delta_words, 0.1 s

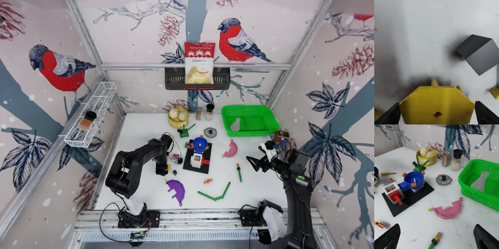R 346 673 381, -54 38 75, 81 -1 58, 93. L -137 872 396, 0 100 0, 5 0 -100, 88. Camera 901, 0 76 65, 100 -1 0

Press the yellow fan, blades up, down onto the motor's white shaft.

R right 0 L away 1 tipaway 0 close 1
